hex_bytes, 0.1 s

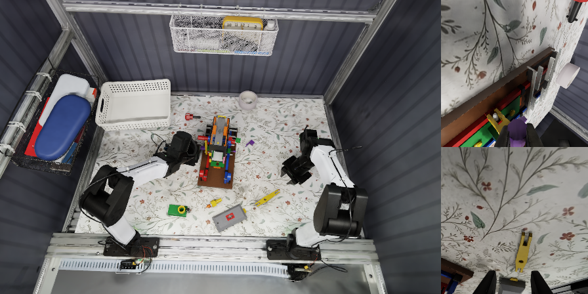R 279 893 351, -25 97 -6, 59 10 -80, 33. L -80 904 493, 40 67 62, 9 -71 70, 16. Camera 981, 1 88 48, 100 -2 0

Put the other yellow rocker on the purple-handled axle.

80280682F8007F5801A26800800800800800800FFF
